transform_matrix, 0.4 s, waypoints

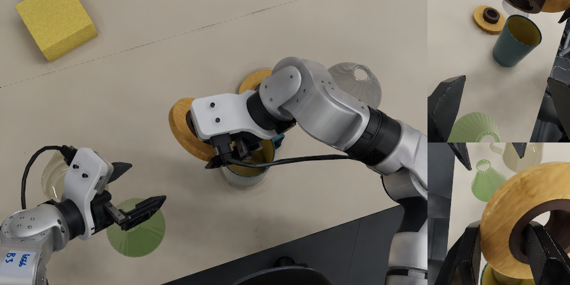R 288 14 184, -13 68 -72, 99 9 -10, 33. L 276 109 158, 31 -81 -49, -79 -51 35, 74. Camera 102 50 925, 26 -6 -96, -23 -97 0
right matrix: 0.004 0.992 -0.129 0.288 0.729 0.085 0.680 0.014 0.685 -0.097 -0.722 0.184; gripper: 0.033
left matrix: 0.534 -0.787 0.309 0.276 -0.282 -0.510 -0.813 0.109 0.797 0.347 -0.494 0.158; gripper: 0.074

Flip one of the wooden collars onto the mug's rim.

right matrix: -0.166 0.986 0.005 0.293 0.947 0.158 0.279 -0.031 0.275 0.051 -0.960 0.161; gripper: 0.000
left matrix: 0.467 -0.853 0.232 0.243 -0.676 -0.514 -0.529 0.151 0.571 0.090 -0.816 0.132
